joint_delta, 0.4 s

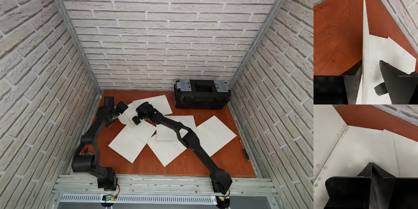R joints 46 154 126 -9 0 -3, 487 190 22, 56 57 -60, 73 -68 4, 0. L joints 2 88 62 -27 1 -45, 402 317 133, 60 1 -80, 58 -69 43, 32. Camera -122 52 890, 63 0 -78, 1 -100 1

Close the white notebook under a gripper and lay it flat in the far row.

R501512529463499502500 L500499497502499500468
